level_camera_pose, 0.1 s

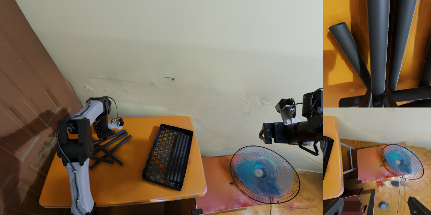R 410 510 342, 4 87 49, 100 -1 -6, 92. L -311 775 499, -16 98 -11, 59 1 -81, 16. Camera 819, 0 73 69, 100 0 0
R603627336504587549600499494092 L422694375484598489559501419016

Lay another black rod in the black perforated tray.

R603627335 L422691375484598489559501419000
